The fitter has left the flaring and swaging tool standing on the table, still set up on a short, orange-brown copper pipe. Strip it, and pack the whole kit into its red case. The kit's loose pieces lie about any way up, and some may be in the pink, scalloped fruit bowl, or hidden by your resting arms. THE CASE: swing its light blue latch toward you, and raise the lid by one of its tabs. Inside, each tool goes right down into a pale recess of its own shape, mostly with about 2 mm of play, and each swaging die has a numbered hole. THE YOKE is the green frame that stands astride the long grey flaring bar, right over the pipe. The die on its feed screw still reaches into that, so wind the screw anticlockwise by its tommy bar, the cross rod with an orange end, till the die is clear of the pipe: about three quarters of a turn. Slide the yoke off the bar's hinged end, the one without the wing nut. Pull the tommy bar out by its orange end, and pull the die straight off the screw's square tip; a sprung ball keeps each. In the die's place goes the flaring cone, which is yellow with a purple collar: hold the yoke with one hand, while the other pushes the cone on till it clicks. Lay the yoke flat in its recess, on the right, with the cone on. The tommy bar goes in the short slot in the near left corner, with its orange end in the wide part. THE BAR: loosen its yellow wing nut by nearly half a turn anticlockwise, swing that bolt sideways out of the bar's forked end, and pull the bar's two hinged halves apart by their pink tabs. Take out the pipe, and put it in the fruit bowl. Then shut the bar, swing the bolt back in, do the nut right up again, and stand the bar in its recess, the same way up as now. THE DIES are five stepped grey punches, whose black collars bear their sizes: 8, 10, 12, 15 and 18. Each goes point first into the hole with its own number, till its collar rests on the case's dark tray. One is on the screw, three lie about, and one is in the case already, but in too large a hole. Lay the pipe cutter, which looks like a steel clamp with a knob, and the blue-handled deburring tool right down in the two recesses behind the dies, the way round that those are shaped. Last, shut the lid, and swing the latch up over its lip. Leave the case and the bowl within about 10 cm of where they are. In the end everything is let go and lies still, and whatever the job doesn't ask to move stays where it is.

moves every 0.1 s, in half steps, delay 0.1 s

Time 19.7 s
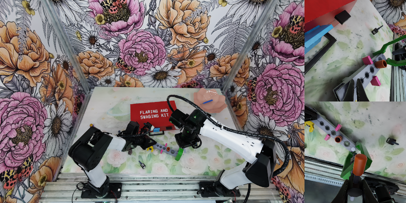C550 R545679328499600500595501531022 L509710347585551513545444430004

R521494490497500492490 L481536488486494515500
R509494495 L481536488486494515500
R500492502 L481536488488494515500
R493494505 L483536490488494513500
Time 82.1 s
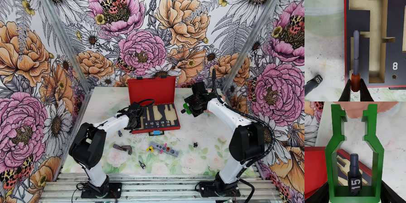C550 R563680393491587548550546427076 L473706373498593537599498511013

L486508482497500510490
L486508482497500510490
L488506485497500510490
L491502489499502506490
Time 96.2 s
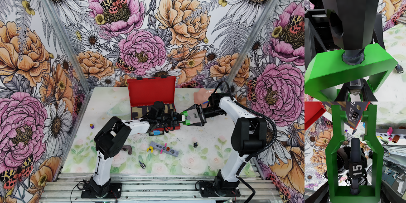C550 R550668364407536492527551418076 L552677370597520513499555416021

R507506507505500494490 L496492500
R509508507505500494490 L498488498
R507508507505500494490 L498488498
R507510505505500494490 L498490496
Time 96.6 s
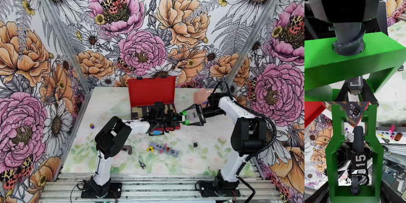C550 R550667364407535492527552419076 L551679371597522514500555416021

R506510503503500494490 L498490496
R506510503503500494490 L498490496
R504508504 L498488496
R504506504 L500486498
R502504502 L500486498
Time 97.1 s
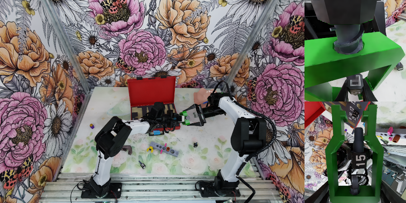C550 R550668364407537492528552419076 L551679371597522514500554416021

L500486498
L500486498
L502486496
L502490498
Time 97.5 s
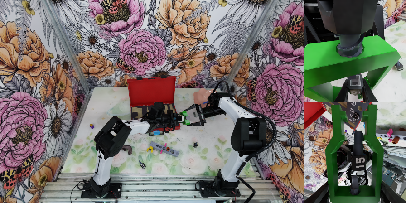C550 R550668365408537492528553420076 L551679371597522514500555416021

L502494500
hold
hold
L486498498498500500490
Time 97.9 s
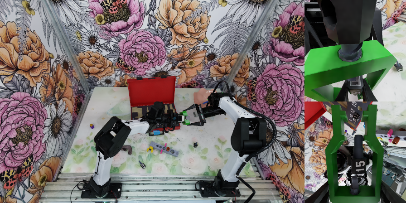C550 R550668365408537492528553420076 L551678370597521513500555416021

L472498497496500502490
R502506498500500496490 L441506505485484506490
R506512501503498492490 L416514517472470513490
R522520502513500477490 L419526521454448519490
R536526506524500463490 L435536523437430523490
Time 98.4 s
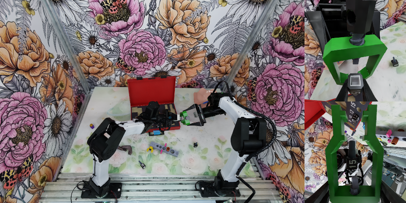C550 R551669365408539492529552420076 L542676371595523519505550414021

R559524509541504444490 L449548522429416524490
R576518509552506431490 L453562521425408526490
R585518510559508422490 L449570520429398526490
R591520516562508418490 L441568525435392525490
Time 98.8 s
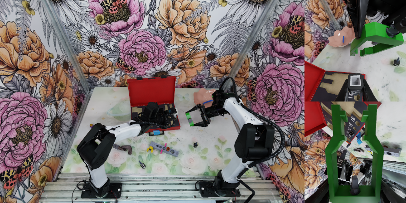C550 R558670365421561503542557429076 L536677373582540542534526410021

R596524523560510414490 L436550533449384520490
R599524529562512412490 L432532535462378516490
R603518534566512411490 L430526534476376513490
R602510538571510409490 L428530532486374513490
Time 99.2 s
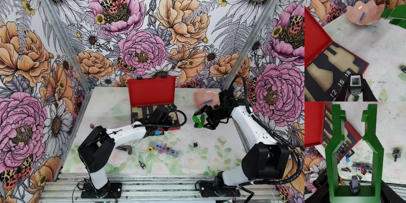C550 R571673363449583525560555442076 L531681374552558563573510432021

R589508528566506417490 L428542532503374510490
R580508519561504424490 L426552528513374512490
R558500525545502445490 L427548526533380508490
R540488535534502464490 L433532527550386504490
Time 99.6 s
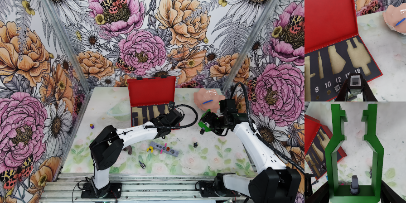C550 R581678359479587545577543453076 L527683378511558581598509480021

R527478547527502477490 L441542520560402503490
R519480544524502483490 L454556515564418501490
R516484536520502486490 L462568500549444508490
R512484534517502488490 L471568491535464510490
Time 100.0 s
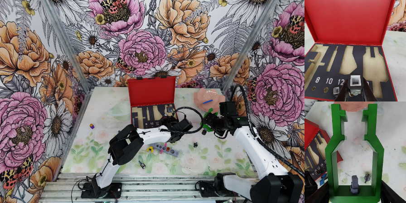C550 R583677360486586550581539456076 L523691381476539589597505525021

R511486529517502490490 L479542490525478509490
R507488525513502493490 L487524490519486508490
R504492519510502497490 L487518492513490512490
R501492512506502499490 L485522492508492515490
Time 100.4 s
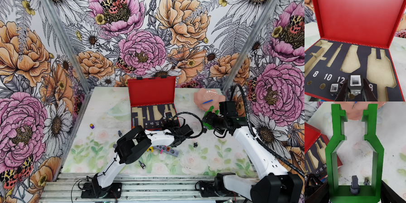C550 R585676363490583554582538457076 L523696380468531590594499534021

R499496506 L485524492506492517490
L485526492504492519490
L485528492504494521490
L485526492504494521490
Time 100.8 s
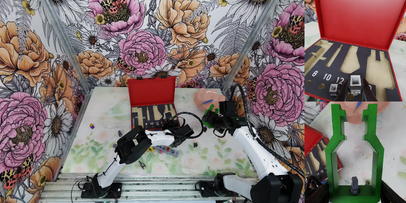C550 R585676364491582557582538458076 L523696380467530590594497535021

L487520494502496518490
L489508495502496514490
L492500497501498508490
L496498500
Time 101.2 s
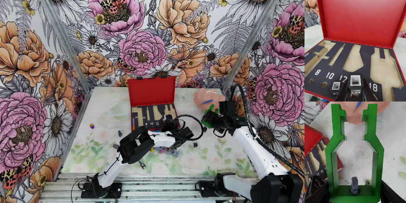C550 R585676364491582557582538458076 L521699380464526589593503537021

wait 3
L502506500
L502510498498502498490
L502514498496504496490
L502520496494504497490
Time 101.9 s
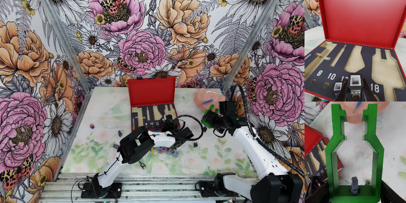C550 R585676364491582557582538458076 L521699379463525589593504537021

L500520496494504497490
L502514496494504497490
L502514496494504497490
L502514496494504497490
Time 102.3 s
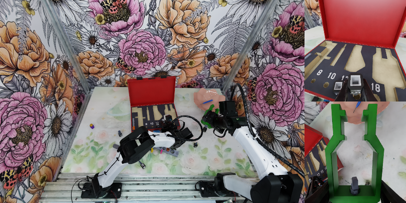C550 R585676364491582556582538458076 L520700379463525590593504537021

L504514496494504497490
L504512496494504497490
L504510498
L502506500
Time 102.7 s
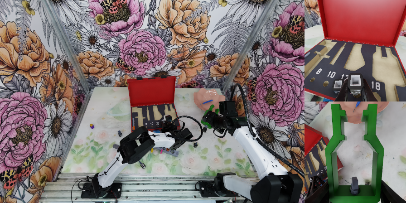C550 R585676364491582556582538457076 L521701379464526589593504536021

hold
hold
hold
L500496500
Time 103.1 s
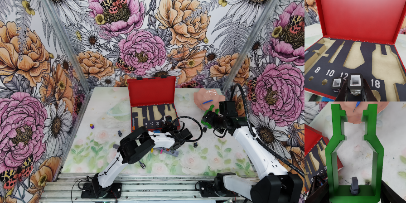C550 R585676364491582556582538457076 L521702379465528589594504535021

L498496500
L498496500
L498496500
L498496500
L500496500
L498496500
L500496500
L498496500
L500496500
L500496500
L500496500
L500496502
L500496500
L500496502
L500498502504498498490
L500502502
L500504502
L500506502
L500508502
L500512502
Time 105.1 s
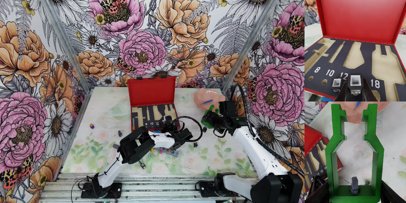C550 R585676364491582556582538457076 L521702379465528589593504535020

L500514502
L498514500
L498514500
L498514500
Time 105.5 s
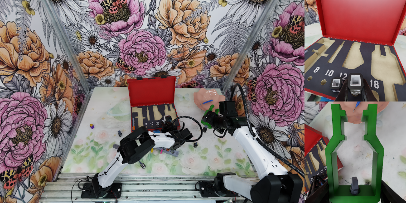C550 R585676364491582556582538457076 L521702379465528590593502536020

L496516500
L498516500
L498516500
L498516500
L498512500
L498506500
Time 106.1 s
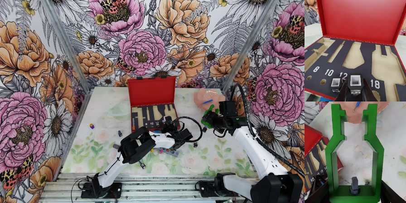C550 R585676364491582556582538457076 L521703379465527590593503536020

hold
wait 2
L500506500
L500512500
L500512500
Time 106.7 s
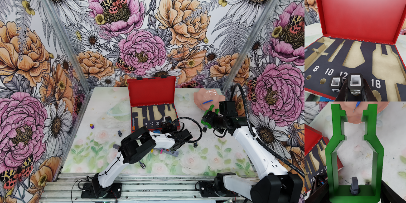C550 R585676364491582556582538457076 L521704379465527590593503536020

L500516500
L500516500
L502514500
L502508500
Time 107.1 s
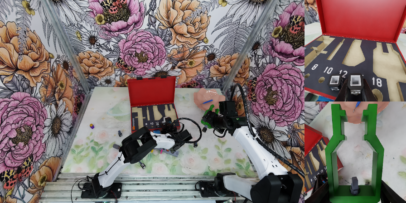C550 R585676364491582556582538457076 L521706379464527590593503536020

L502504500
hold
hold
L502500500500500498514
L500500500500500498512
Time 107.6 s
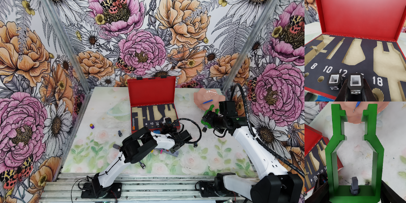C550 R585676364491582556582538457076 L521707379464527590593503536021

L500500500500500498510
hold
hold
hold
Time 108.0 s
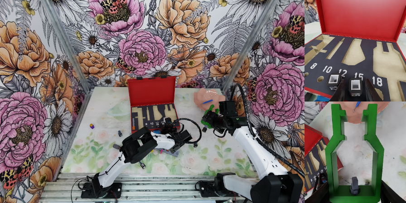C550 R585676364491582556582538457076 L521707379464527590593502536031

L496502498498500504500
L493504495495500506500
L495488487495500506500
L498470482496500504500
L472438481496496500512
L445404486497492492512
L404392493497488488507
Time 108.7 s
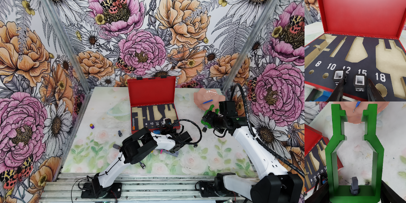C550 R585676364491582556582538457076 L520706376464528589593504536039

L366396497495482491500
L351430503493480489500
L355462502491482489500
L357484498487484490500
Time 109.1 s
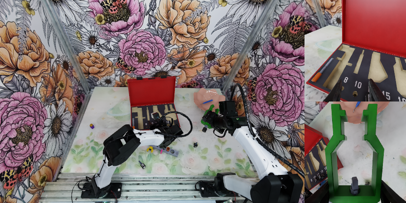C550 R585676364491582556582538457076 L499692376456530585589501546042

L363488499489486487500
L369486503490486485500
L369484503492488485500
L373484506492490485500
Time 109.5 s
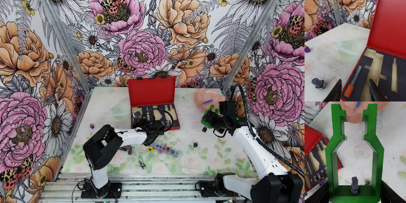C550 R585676364491582556582538457076 L473692374446535577582503557042

L373486506492492485500
L374486508494492485500
L376486510496494485500
L378486514500494486500
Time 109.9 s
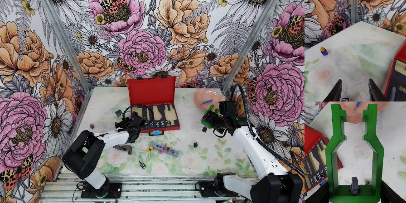C550 R585676364491582556582538457076 L448692373439541567575502566042

L379484520504496486500
L385502523505496489500
L389520524507498489500
L399548519505498493500
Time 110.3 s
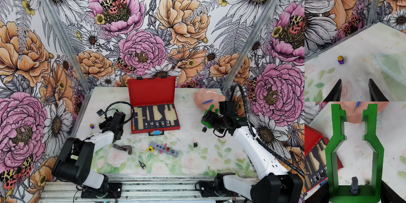C550 R585676364491582556582538457076 L423694372433546558566501576042

L405568519501500494500
L433572523498504496500
L451562527498506496500
L480524534506510497500
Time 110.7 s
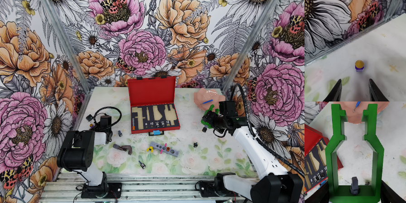C550 R585676364491582556582538457076 L406708370429551548559506581042

L498498534510510497500
L505480531514510498500
L505480525512508497500
L506484521508508497500
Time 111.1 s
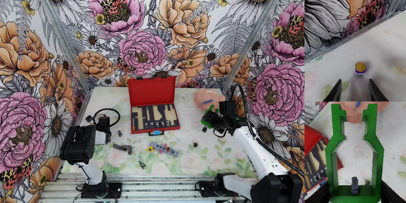C550 R585676364491582556582538457076 L404712371430551549560505580042

L504486519508506497500
L502488514506506497500
L501488512506504499500
L501488508
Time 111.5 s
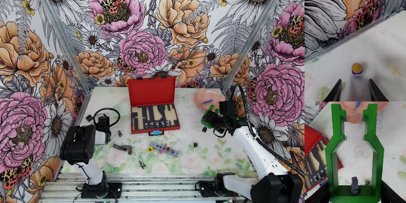C550 R585676364491582556582538457076 L405711373432551552562503578042

L501490506
L500490504
L500492502
L500492502
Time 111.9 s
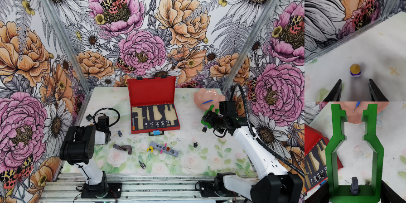C550 R585676364491582556582538457076 L405711374432551553563502578042

L500496502
hold
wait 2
L491512507500494500500
L485524512500492500500
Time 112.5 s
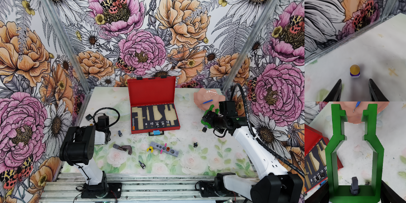C550 R585676364491582556582538457076 L405710374432550554563501578042

L478534514498490500500
L477542505496488500500
L480538502498488500500
L482530500500488500500
